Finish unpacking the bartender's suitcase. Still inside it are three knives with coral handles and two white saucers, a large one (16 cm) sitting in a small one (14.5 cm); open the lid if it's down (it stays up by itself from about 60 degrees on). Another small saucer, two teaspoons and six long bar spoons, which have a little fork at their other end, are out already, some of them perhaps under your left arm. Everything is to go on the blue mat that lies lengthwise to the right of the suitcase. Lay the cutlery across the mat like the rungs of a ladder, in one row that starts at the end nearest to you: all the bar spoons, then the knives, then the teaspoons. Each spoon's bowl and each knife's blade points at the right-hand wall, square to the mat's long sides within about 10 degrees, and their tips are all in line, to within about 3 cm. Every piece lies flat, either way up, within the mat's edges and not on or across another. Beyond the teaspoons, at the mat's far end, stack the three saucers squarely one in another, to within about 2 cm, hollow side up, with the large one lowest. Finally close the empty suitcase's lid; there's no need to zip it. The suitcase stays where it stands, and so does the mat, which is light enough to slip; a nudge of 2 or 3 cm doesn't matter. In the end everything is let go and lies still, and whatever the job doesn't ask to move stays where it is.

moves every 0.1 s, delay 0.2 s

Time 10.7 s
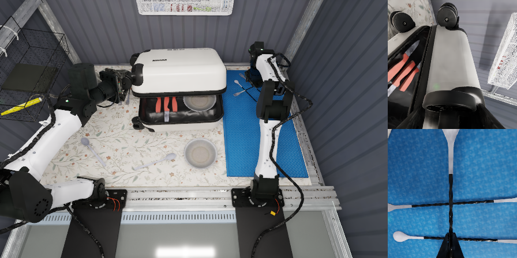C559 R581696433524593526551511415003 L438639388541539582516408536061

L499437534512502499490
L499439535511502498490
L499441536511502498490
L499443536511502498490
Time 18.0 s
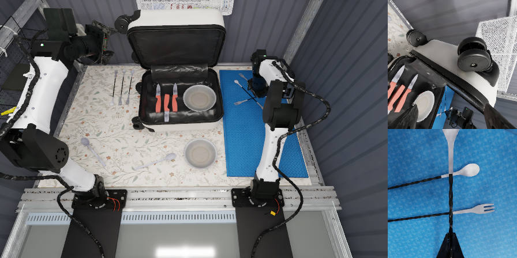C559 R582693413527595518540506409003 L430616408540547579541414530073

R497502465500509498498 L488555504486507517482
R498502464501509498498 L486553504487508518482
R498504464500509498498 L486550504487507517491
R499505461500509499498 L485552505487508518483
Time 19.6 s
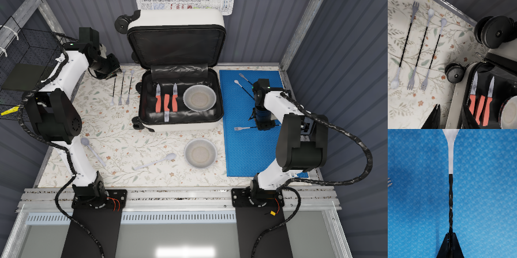C559 R580692367532594511512508401003 L418662418520585549589464526026

R501517464496507498498 L479552499487511517500
R501517469495506498498 L482544498488509515500
R501518475496505498498 L482546497488509515500
R501519482496504498498 L482544497488509514500
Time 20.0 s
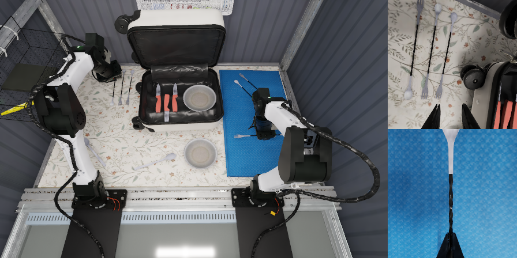C559 R580694357532594509506508400003 L415673421513590542596478518026

R501520482496503498498 L483540497489508513500
R502520487497503498498 L485539497490507512500
R502518491497502498498 L486535496490506510500
R501517493497502498498 L488531496491505509500
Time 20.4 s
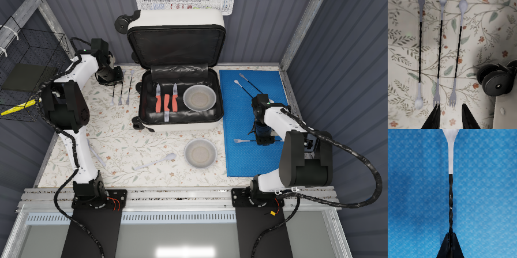C559 R580697353533594507503507400003 L412682422505593536599490511026

R501517492497501498498 L489529496492504508500
R502518491496501498498 L490527494492503507500
R502519489495501498498 L492526494492502505500
R502519491495501498498 L494527493492501504500
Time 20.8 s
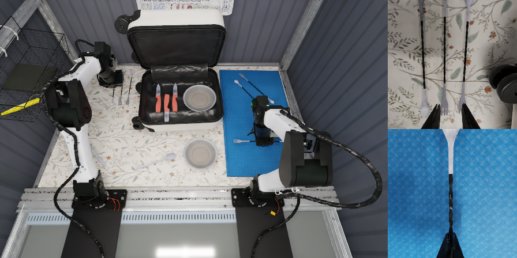C559 R580699354533594509502509400003 L410687423501594534600497505026

R502520490494501498498 L494528492492500503500
R502521489494501498498 L495527492493499502500
R502518489494501498498 L495525491493499502500
R502515489494501498498 L495525489492499502500
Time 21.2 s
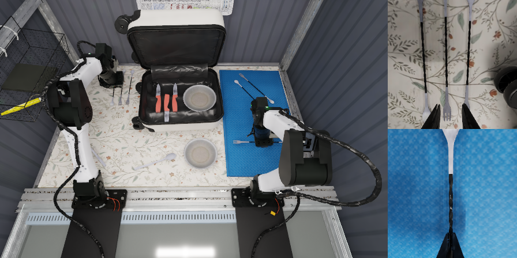C559 R580701354533594510502509400003 L409689425499594534600500504026

R502513489494501498498 L495527487490499502500
R502513489494501498498 L496527485490499502500
R502513489494501498498 L496527485490499502500
R502513489494501498498 L496525485490499502500
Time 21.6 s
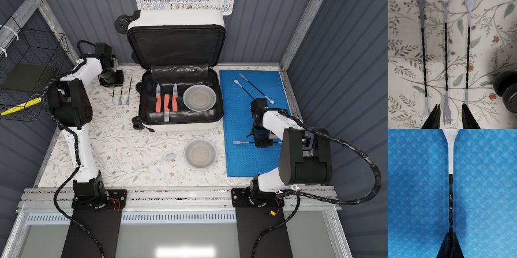C559 R580702354533594510502509400003 L409689426499593536600500504026

R501511489495501498498 L496523486491499501500
R501506493497500499498 L497517487492500501500
R500502497 L498508490495500500500
L498501495
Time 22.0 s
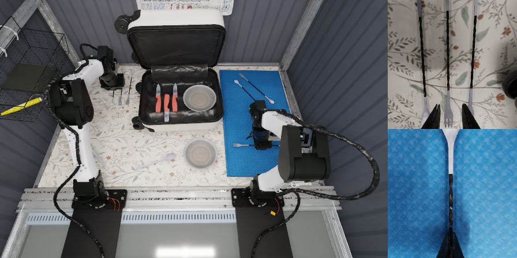C559 R580704352534594505502505400003 L409694424498595531600501504026

L499499498
hold
L500498500
L501498501
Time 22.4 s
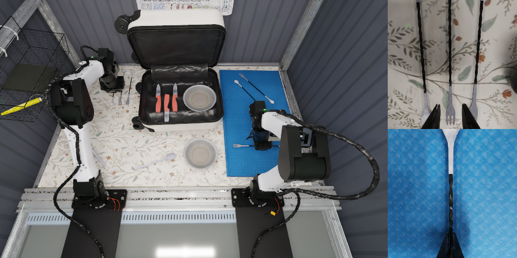C559 R580705351534594505502505400003 L408696422497596527600502504026

L501498501
L501498501
L501498501
L501498501
L501498501
L500498501
R500500499500500500519 L499510503
R500500499500501500519 L498522505
R500494499500501500514 L498528506
R500488500 L498531507
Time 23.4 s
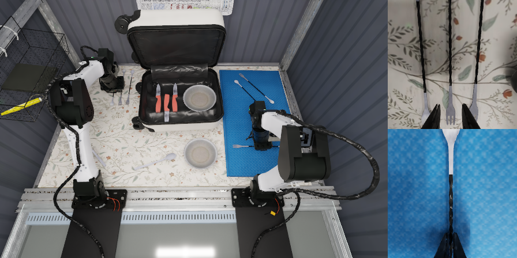C559 R580705351534594505502504400014 L408697422497596527600502504026

R500480500 L499526507
R500472503 L500518507
R501469512501495500500 L500511507
R502471517499489500500 L500508506
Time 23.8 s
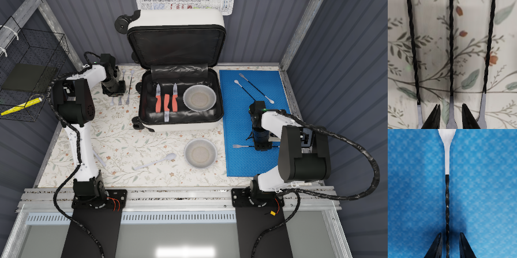C559 R580703350534594503502503400021 L407704422497596526600502504026

R503475524497482501500 L500508504
R504480528495477501500 L500508502
R504484533493473502500 L500508502
R503486536493471503500 L500508502
